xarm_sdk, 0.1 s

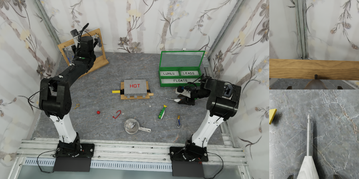R 332 -298 21, 11 63 -77, 99 -15 1, 44. L 541 341 269, 77 60 -21, 62 -79 1, 49. Camera -149 -6 903, 53 0 -85, 3 -100 1
right.set_servo_cartesian([331.7, -297.9, 20.9, 179.1, -39.8, 81.8])
right.set_gripper_position(393)
left.set_servo_cartesian([540.7, 341.3, 269.4, 176.5, -77.6, 41.7])
left.set_gripper_position(440)

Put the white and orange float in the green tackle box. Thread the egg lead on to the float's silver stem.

right.set_servo_cartesian([327.8, -294.1, 15.2, 180.4, -40.1, 80.7])
right.set_gripper_position(398)
left.set_servo_cartesian([542.4, 339.6, 270.3, 177.1, -78.0, 40.4])
left.set_gripper_position(445)
